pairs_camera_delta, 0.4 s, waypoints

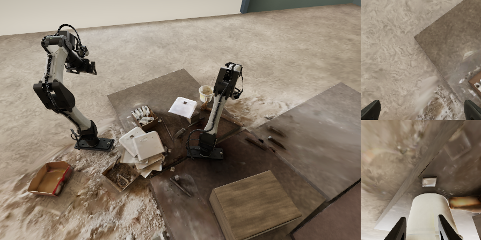R 267 -180 1236, -31 44 84, -46 71 -54, 37. L -521 -264 995, 3 25 97, 100 6 -4, 94. Camera 887, 0 -66 -75

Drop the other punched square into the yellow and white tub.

R: position x=-6 y=+17 z=+0 rotation rx=-2.4 ry=-2.2 rz=+3.5 grip=+1 | L: position x=+0 y=+0 z=+0
